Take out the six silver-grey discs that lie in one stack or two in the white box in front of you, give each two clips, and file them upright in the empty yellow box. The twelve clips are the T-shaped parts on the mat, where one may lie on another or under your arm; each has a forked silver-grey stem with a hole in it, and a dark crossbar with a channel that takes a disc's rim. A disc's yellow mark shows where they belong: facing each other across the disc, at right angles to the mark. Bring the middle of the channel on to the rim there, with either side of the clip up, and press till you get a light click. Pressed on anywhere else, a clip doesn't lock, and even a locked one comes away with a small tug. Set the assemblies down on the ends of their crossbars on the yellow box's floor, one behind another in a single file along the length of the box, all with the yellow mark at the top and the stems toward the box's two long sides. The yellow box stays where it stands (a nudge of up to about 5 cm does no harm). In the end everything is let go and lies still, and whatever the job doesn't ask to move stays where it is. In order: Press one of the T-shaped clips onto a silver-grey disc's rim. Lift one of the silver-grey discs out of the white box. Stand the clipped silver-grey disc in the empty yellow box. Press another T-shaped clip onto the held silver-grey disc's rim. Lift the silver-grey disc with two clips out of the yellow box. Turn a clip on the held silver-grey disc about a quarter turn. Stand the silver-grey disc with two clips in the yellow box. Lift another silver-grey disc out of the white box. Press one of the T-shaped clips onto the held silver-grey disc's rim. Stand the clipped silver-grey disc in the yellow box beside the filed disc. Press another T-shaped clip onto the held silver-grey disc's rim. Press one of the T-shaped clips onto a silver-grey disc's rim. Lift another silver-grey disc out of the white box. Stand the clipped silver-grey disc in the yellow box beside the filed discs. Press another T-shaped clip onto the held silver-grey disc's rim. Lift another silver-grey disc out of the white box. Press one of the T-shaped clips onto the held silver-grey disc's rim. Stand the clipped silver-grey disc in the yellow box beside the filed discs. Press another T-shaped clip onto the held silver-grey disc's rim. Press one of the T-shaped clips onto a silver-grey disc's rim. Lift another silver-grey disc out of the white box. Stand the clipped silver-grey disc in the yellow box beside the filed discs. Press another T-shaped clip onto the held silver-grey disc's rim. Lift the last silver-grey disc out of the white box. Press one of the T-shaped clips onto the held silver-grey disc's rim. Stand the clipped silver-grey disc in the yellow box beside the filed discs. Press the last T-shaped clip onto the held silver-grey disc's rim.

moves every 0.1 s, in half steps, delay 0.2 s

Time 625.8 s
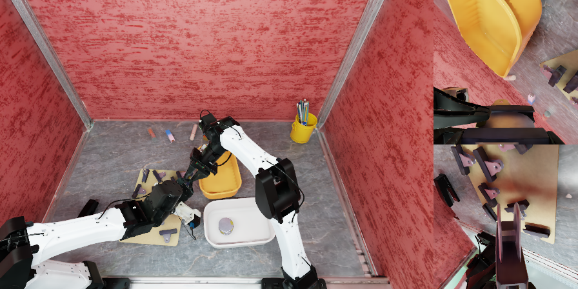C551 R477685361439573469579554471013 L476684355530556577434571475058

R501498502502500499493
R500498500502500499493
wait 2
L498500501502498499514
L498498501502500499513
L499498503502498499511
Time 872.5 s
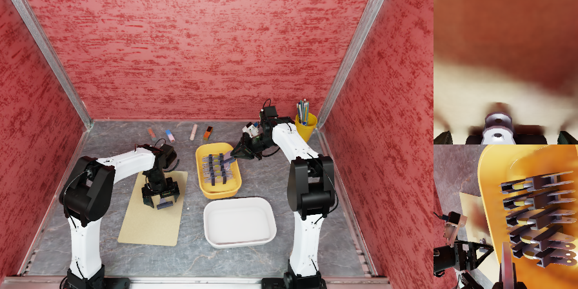C551 R517688389429570508570571490007 L452721353506598482594500534078

L499500498500500500460
L499500498500500500460
L500498500500500500460
L500498500500500500460
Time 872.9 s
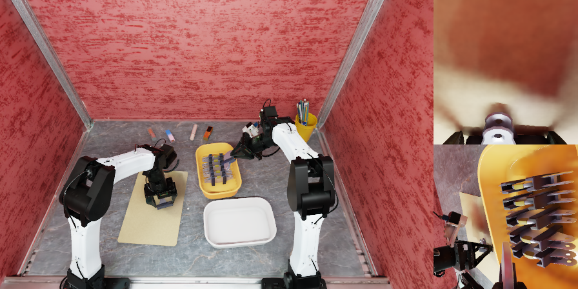C551 R517688389429570508570571490007 L452721353506598482594501534060

L500498500500500500460
L500498500500500500460
hold
hold
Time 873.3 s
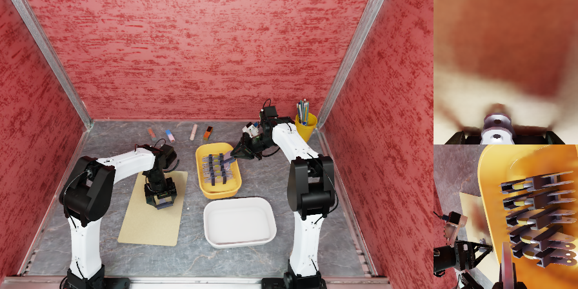C551 R517688389429570508570571490007 L452721353506598482594501534058

R472500481501490502493 L504476505504500498490
R444502461502478506493 L507452512507500497490
R404502433506462513493 L514416527515496489490
R367494409508450518493 L523382543524492479490
R346480399514440527493 L535362566537486465490
R341468398517438534493 L543356580546482454490
R356468407515444535493 L547366589550480450490
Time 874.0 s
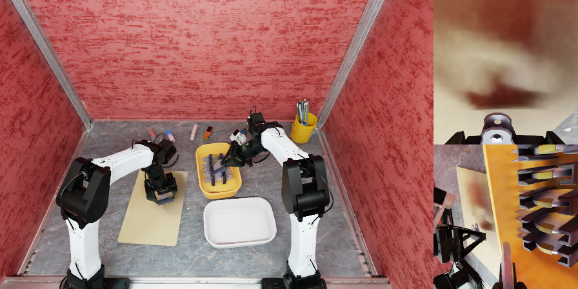C551 R504692379428569494569572500007 L454713356511599487593494535058

R371476412512450532493 L554374596555482446490
R404484433507462525493 L558396573548486455490
R429492452502472519493 L556414550543490462490
R459498476499484513493 L543442519530494474490
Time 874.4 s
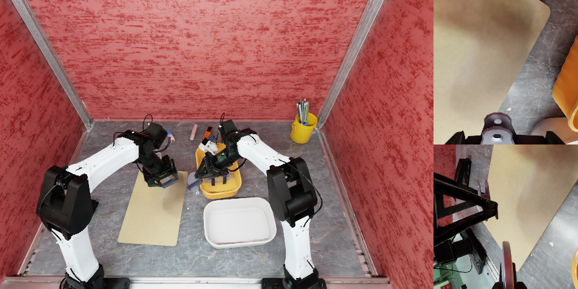C551 R482689364424561477556579523007 L460698366531595508586468540058

R475500491498490510493 L531462502519498483490
R483502501499494509493 L526468504515500489490
R486502502499496507493 L518466512516500491490
R486502502497496508493 L513466514516500491490
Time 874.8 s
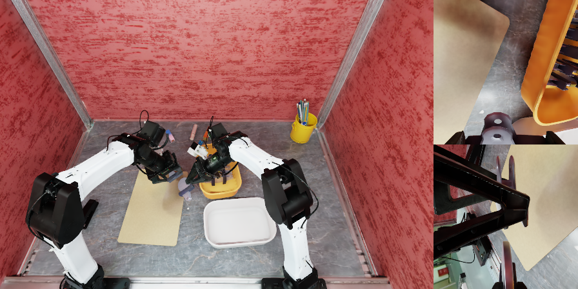C551 R477688359424558471551581529007 L464694367539590518581457540058

R487502501497496508493 L510466513514500492490
R488502503498498505493 L510466513514502492490
R493498503 L510466513514502492490
R494494502 L509468511512502493490
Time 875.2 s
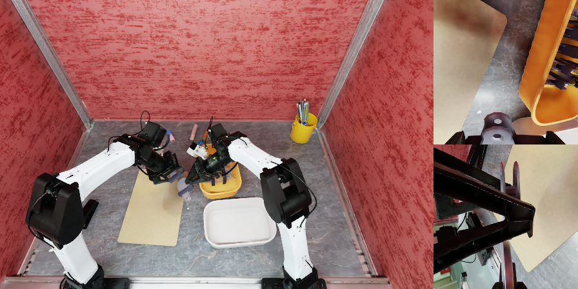C551 R476689359423556470549582528007 L465694367540590519580455540058

R496494502 L506478508509500496490
L504490505
L503498503
hold
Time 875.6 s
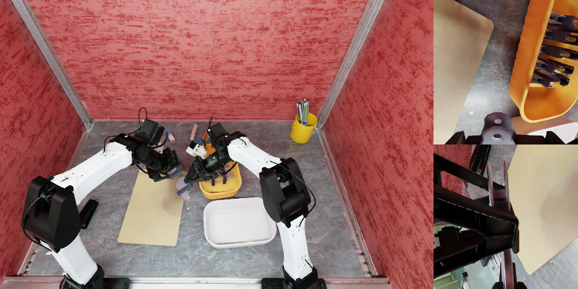C551 R475688360422555470548583529007 L466690369543587524579451537058

hold
hold
hold
R500502500502500499493 L499504498
R499502503 L500506496498500505490
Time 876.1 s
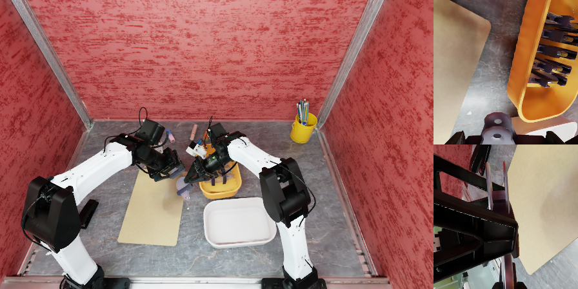C551 R475688360422555470548583529007 L466689369543587524579451537059

R497502503504500500493 L501506493
R497502503 L499508492498500505490
R497504503 L497508493498500505490
R498504501504498498493 L493508494498498505490
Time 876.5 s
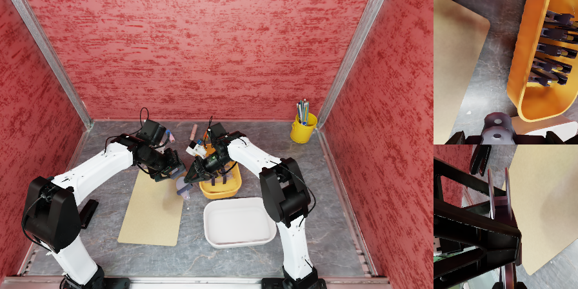C551 R475688360422555471548583529007 L467690368543587524579451536059

R499504503 L494508492495500504490
R499504503502500499493 L498508490495500504490
R500504504501502497493 L499508487495502504490
R500504504 L501508487495504504490
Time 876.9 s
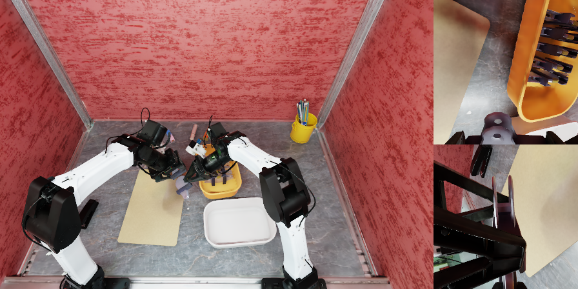C551 R475688361422555471547583530007 L467690368542587524580452536059

R498504505499504498493 L500508485494504502490
R497504508499506498493 L502508484494504502490
R497504512504504500493 L503508481492506501490
R499502513509502501493 L504510474487508499490
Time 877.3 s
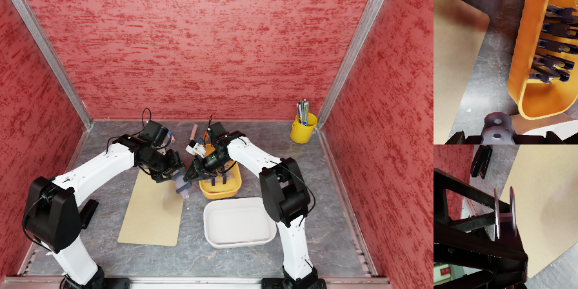C551 R474688361421555472547583529007 L468690367542588523580452536059

R498502516511502500493 L506510469486508497490
R500502520511504500493 L508510464484508498490
R497500519509504501493 L509512466487508499490
R497498519508506499493 L509514466489506500490
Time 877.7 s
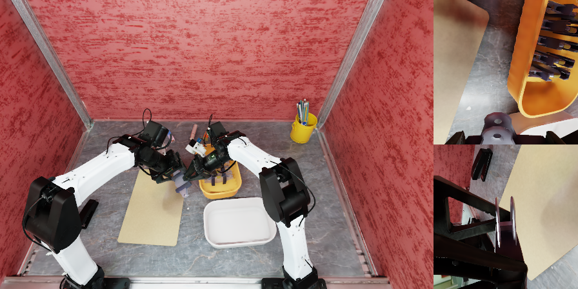C551 R474687362421555473548583529007 L468690366543588522580452536059

R498500516508504499493 L505512472489506500490
R500504511508502499493 L502510480492506501490
R500502511509500501493 L503510477489506500490
R500502511509500501493 L503508477489506500490
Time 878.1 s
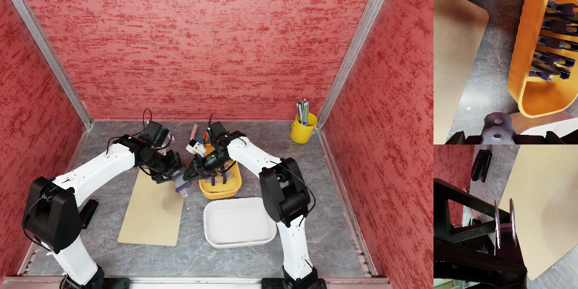C551 R474687362421555473548583527007 L468690366543588522580452536059

R500502511509500501493 L503508477489506500490
R500502511509500501493 L503510477489506500490
R500502511509500501493 L503508477489506500490
R500502511509500501493 L503508477489506500490
R500502511508500499493 L503508477489506500490
R499502509506502499493 L505508481491504499490
R499502509506502499493 L504508483491504499490
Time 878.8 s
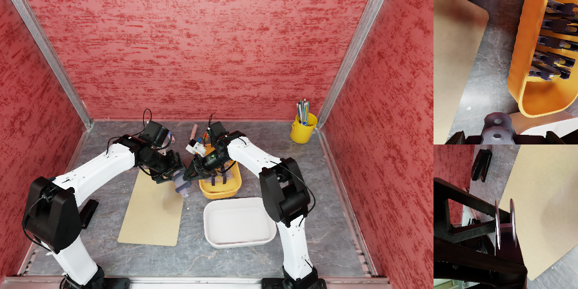C551 R474687362421555473548583528007 L468690366542588522580452535059

R499502509 L504506485493502499490
R499500509 L505506487495502498490
R500500511506502499493 L506506489495502498490
R500500511506502499493 L506506489495502498490
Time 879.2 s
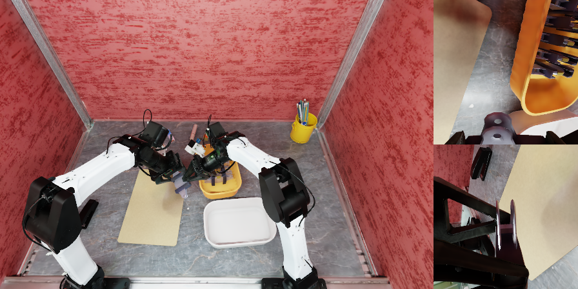C551 R474688361421555472548583529007 L468690365542588521581453535059

R501502502503500501493 L501502497497502499514
R504502494500500500493 L496500506500500500512
R504500494 L496500506500500500511
R503498492 L503496512
R503494492 L503496516
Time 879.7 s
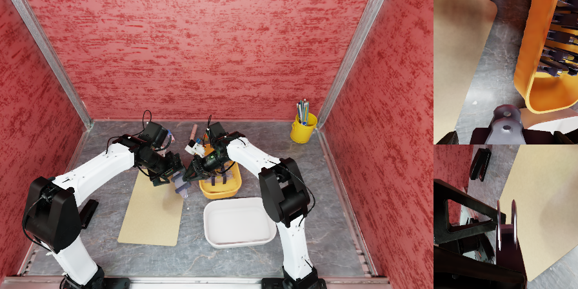C551 R474688361421555473548583530007 L467691364541589518581455537069

R503494492 L503496516
R503494492 L503496516
R502494490 L503498516506500499500
R514500483515494494493 L496474515508500499500
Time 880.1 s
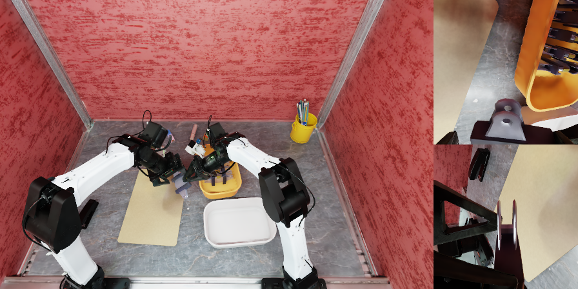C551 R474689361421556473548582530007 L467691364541589518581455537069

R525508472531488487493 L488452512512500497500
R544510466556474474493 L453448503518502506500
R559506466574464464493 L415454495523502514500
R573498482588450451493 L380466488530504524500
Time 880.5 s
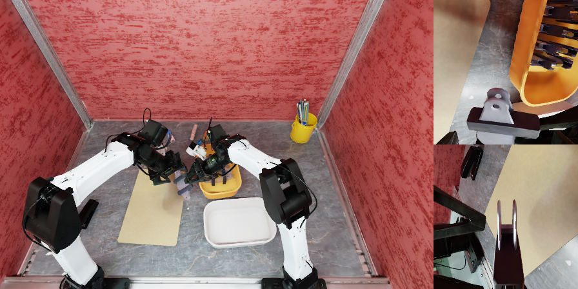C551 R476691361424561477550578538007 L468688363544588517581453534069

R590502496591442439493 L359486486534506533500
R604500514585432429493 L350504490537510545500
R612492522577428421493 L350512495537514551500
R608482528570424420493 L350510499536516554500
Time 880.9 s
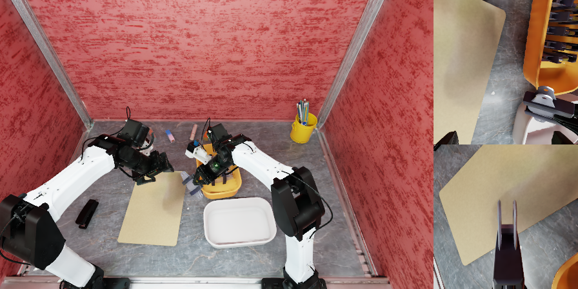C551 R485691360441581494549541577007 L454682360540588524586455525069

R605482522563424419493 L350506499534516555500
R594494505549428422493 L351502498532514554500
R585502494538434427493 L352502496528514555500
R562508493526448443493 L361502496524510551500
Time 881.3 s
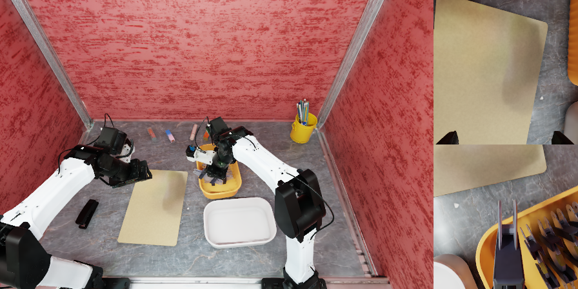C551 R497690367471595514524493597007 L435684357526591533594469511069

R549520492513462455493 L372502496519508549500
R536524493504478470493 L397500498515504539500
R524522496500488480493 L420498502513500531500
R518518490496494486493 L443498505512498523500
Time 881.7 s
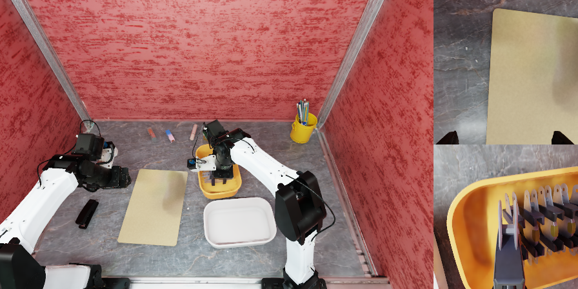C551 R504692369489596525496475597007 L418685355512591539599486503069

R516516487493496488493 L457496507510494518500
R516518482491498489493 L465496511511492515500
R517518480489500489493 L467494510510492513500
R515518480489500489493 L467494510510490513500
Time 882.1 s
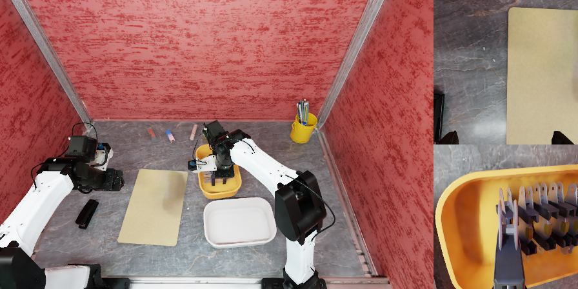C551 R505692371490596528492472596007 L413685354508591540600492499069

R515518478489500489493 L467494510509490511500
R515518478489500489493 L473496507508490509500
R512516482490500491493 L481496506506492508500
R507514486493500494493 L491498504504496505500
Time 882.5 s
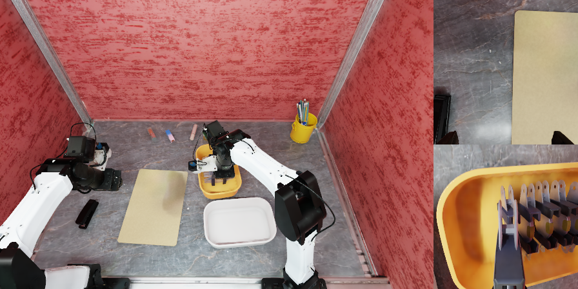C551 R506692370491596527491473596007 L411685355505591542600495500069

R503510492 L495498504
R500504496 L500500500
hold
hold
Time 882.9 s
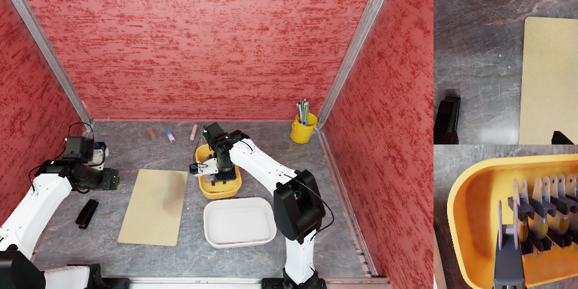C551 R507694368495597523490476597007 L409684356501590544600498502069

hold
hold
R497522503488496498493
R494544507477494497493
R494570511474494496493
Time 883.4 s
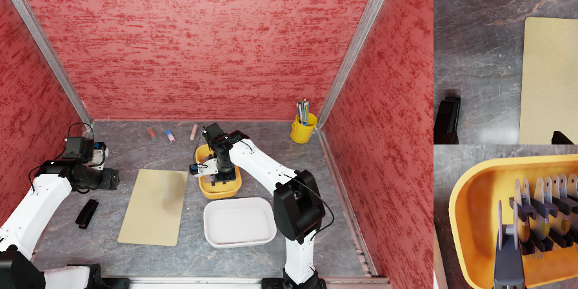C551 R507694368495597523490477597007 L409684356501590545600498502069

R492578512474496500493
R496560511482498503493
R494540516488500507493
R491516519496500511493
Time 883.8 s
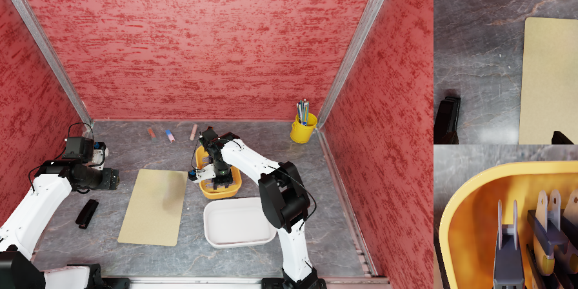C551 R506707368500600509486491599007 L409684356501589545600498503069

R489504520500500511493
R490496517502500510493
R491496515501500508493
R492494512501500508493
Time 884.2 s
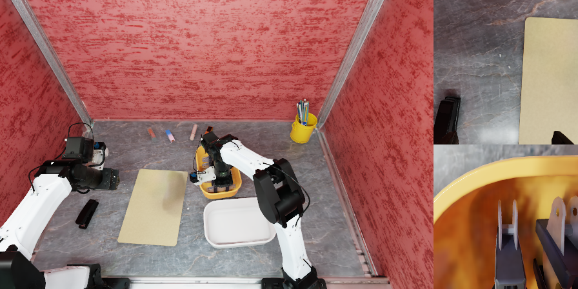C551 R507712368500600506486494599007 L409684356501590545600498503069

R492494512501500508493
R492494512501500508493
R492494512501500508493
R492496512501500506493
R493496509
R496498506
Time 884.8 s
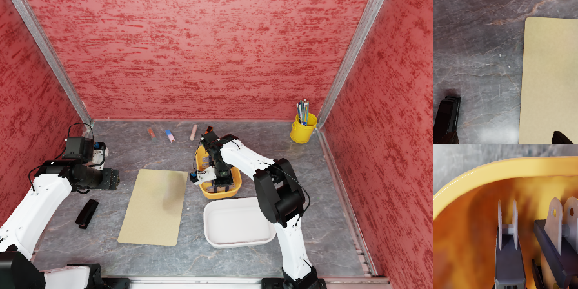C551 R506712369499600506486494599007 L409684355501590544600498503069

hold
hold
hold
hold
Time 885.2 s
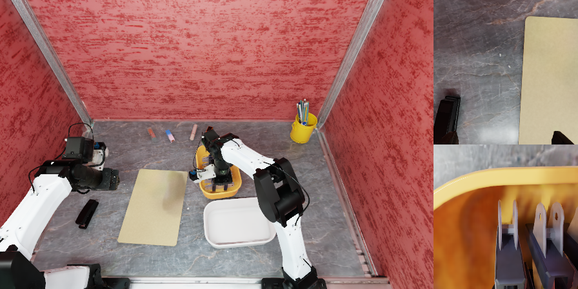C551 R505712370496600506486493599007 L409684355501590544600498503069

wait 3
R501498497497500499514
R501498497497500499511
R501500497500500500509
R503504497
R502504495
R502504495
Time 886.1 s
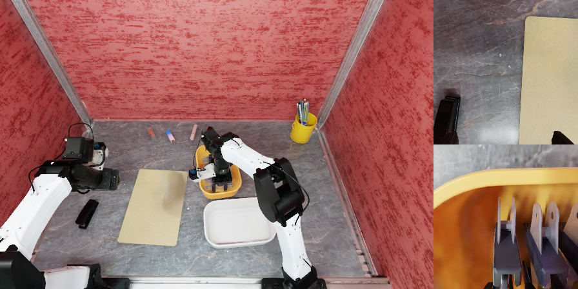C551 R505711371496600506486493599018 L409684355501590544600498503069

R503504497
R503502497
R500484500503500503500
R499466503506502504500
R496436506515502509500
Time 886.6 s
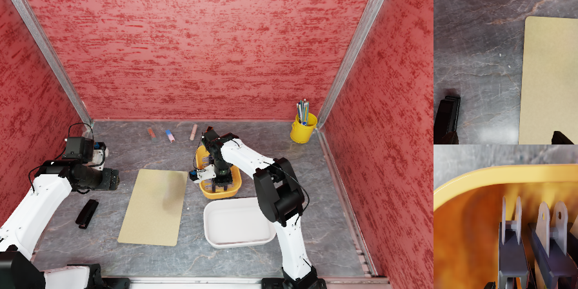C551 R506712370497600505486494599018 L409684355501590544600498503069

R495410509521500513500
R499394507522516517500
R503394507521532519500
R510410509515568526540
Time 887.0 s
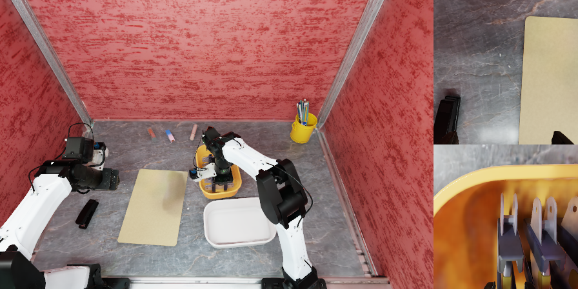C551 R505707370494599510486490599018 L409684355501590544600498503069

R514422513510600533540
R515426520506626543529
R510420528507640551509
R506420530507636556505
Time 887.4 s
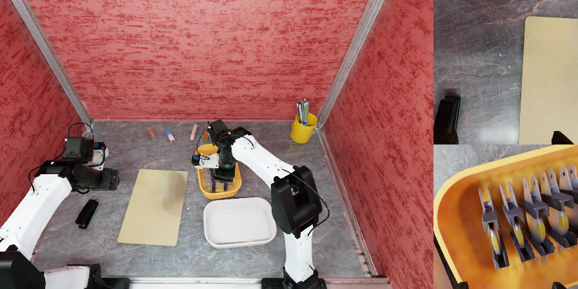C551 R507695371489598519518483597059 L409684355501590544600498503069

R504420529507628556500
R502432525508598544500
R500446520509570535500
R498460516508544523500
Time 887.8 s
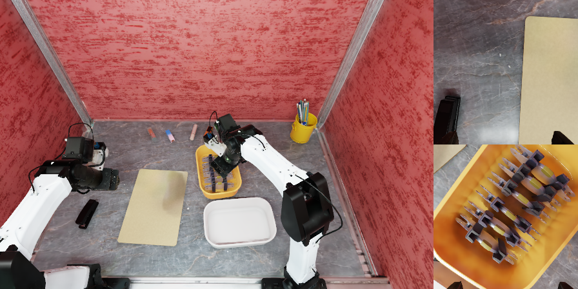C551 R509687375484594529574492567065 L409684355501590544600498503069

R499468513509526516500
R497470514511516511500
R497470514512510508500
R497468514511506506500
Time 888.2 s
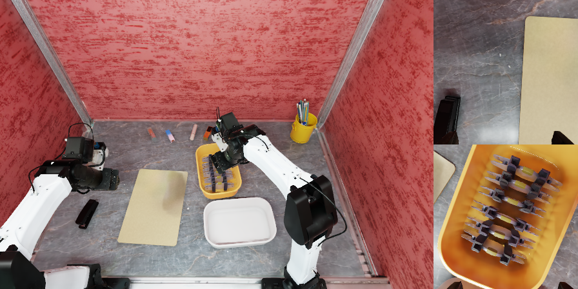C551 R509685375483593531587500549065 L409684355501590544600498503069

R497468514511506506500
R498470512511504506500
R498474512511502504500
R499482509507502501500
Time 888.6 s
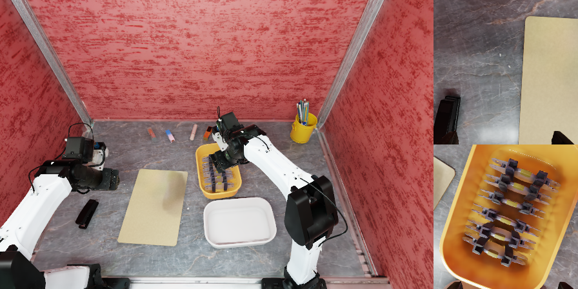C551 R509683376482593533588501547065 L409684355501590544600498503069

R500496504
hold
hold
hold
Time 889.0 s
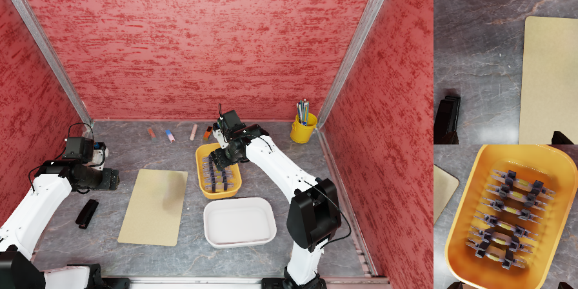C551 R508680377480591536589501546065 L409684355501590544600498503069

hold
hold
hold
hold
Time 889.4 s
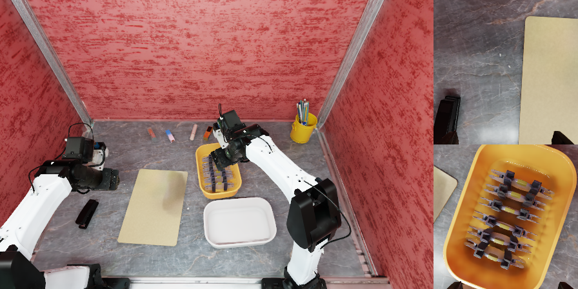C551 R509680377481591537589500546065 L409684355501590544600498503069

hold
hold
R500504500
R500504500
R500504500
R500506500
R500506500
R500506500
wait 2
